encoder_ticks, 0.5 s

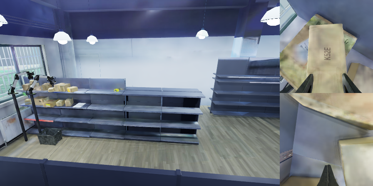R joints -28 127 113 -58 11 49, 431 -497 118, 18 -32 -93, -97 -21 -12, 0. L joints -37 119 131 -87 -37 -66, 400 51 274, 53 36 -77, 55 -84 -1, 49. Camera -2938 -3084 1066, 95 10 -30, 10 -99 0
1729,3491,3332,1391,2177,2604,0,1622,3402,3536,1055,1625,1301,49

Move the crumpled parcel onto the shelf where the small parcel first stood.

1686,3434,3299,1368,2148,2561,57,1622,3402,3536,1055,1625,1301,94
